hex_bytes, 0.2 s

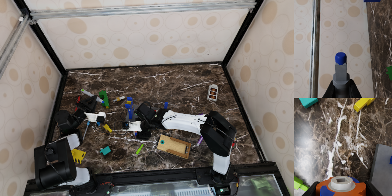R -55 869 343, -49 87 3, -7 -8 99, 61. L -261 729 463, 52 1 86, -1 100 0, 19. Camera 927, 0 84 54, 100 0 0

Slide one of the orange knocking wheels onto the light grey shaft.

7FF800806800800800C73800800800800800800FFF
